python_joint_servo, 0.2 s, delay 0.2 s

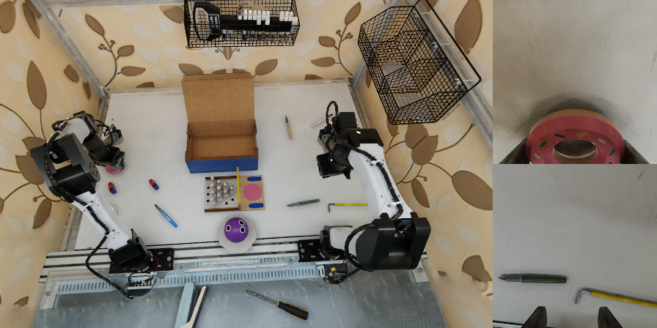R joints -2 70 61 -71 -1 -11, 223 -311 142, 17 1 -99, 17 -99 2, 40. L joints 24 121 89 -60 0 37, 356 461 19, -3 -1 -100, -23 -97 2, 70. Camera -141 -33 889, 48 -2 -88, -6 -100 -1
right.servo_j([-0.032, 1.215, 1.059, -1.237, -0.011, -0.197])
right.gripper.move(0.040)
left.servo_j([0.415, 2.111, 1.551, -1.041, 0.006, 0.648])
left.gripper.move(0.070)

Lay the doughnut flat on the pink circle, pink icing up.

right.servo_j([-0.233, 1.221, 1.032, -1.212, -0.018, -0.409])
left.servo_j([0.343, 1.904, 1.452, -1.112, 0.006, 0.716])
left.gripper.move(0.065)
